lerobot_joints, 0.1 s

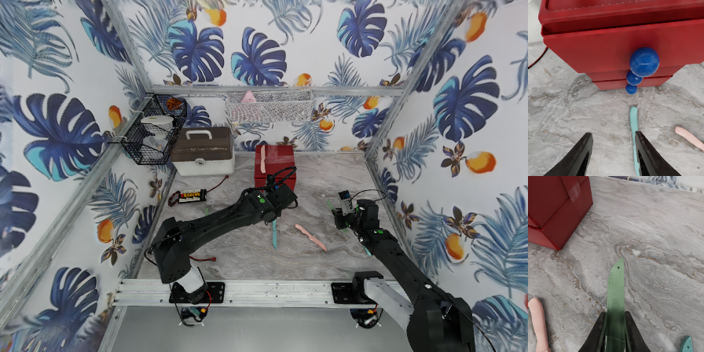R joints 4 53 26 -11 -12 -10, 291 -253 111, 75 24 -62, 32 -95 1, 17. L joints -56 92 79 -51 -33 -43, 287 43 186, 66 1 -75, -7 -100 -7, 45. Camera -127 56 862, 63 0 -77, 0 -100 0
{"right_j1.pos": 3.9, "right_j2.pos": 53.4, "right_j3.pos": 25.8, "right_j4.pos": -11.4, "right_j5.pos": -11.6, "right_j6.pos": -9.6, "right_grip.pos": 19, "left_j1.pos": -55.7, "left_j2.pos": 92.0, "left_j3.pos": 79.0, "left_j4.pos": -50.7, "left_j5.pos": -32.9, "left_j6.pos": -42.6, "left_grip.pos": 48}

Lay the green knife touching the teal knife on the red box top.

{"right_j1.pos": 8.5, "right_j2.pos": 55.4, "right_j3.pos": 33.0, "right_j4.pos": -17.1, "right_j5.pos": -3.9, "right_j6.pos": -3.0, "right_grip.pos": 0, "left_j1.pos": -60.2, "left_j2.pos": 90.6, "left_j3.pos": 73.7, "left_j4.pos": -45.2, "left_j5.pos": -38.4, "left_j6.pos": -48.9, "left_grip.pos": 49}
